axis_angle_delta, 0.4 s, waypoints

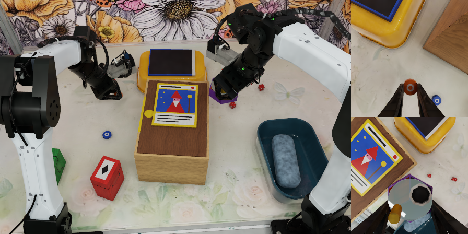R 334 -132 186, 24 23 -94, 65 -76 -2, 76. L 436 184 76, 17 -43 -89, -92 -39 1, 26. Camera -240 47 813, 61 -4 -79, -6 -100 0

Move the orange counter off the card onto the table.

right position: 2.8 -5.8 -2.4; rotation: -0.03 -0.14 -0.99 15.4; gripper: 3.5
left position: 0.8 0.5 -4.2; rotation: -0.46 -0.87 0.19 3.9; gripper: 0.0
